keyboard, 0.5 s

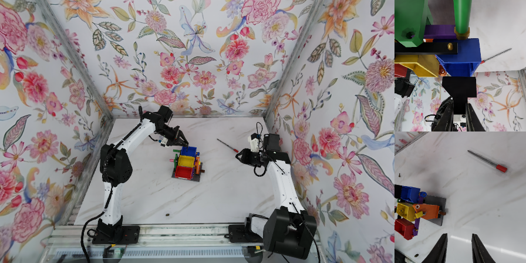R 213 713 422, -44 75 50, 86 50 1, 31. L -65 719 509, 72 68 -11, 16 -1 99, 17. Camera 901, 0 77 64, 100 0 0

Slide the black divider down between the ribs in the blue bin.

L> r1 w1 x17
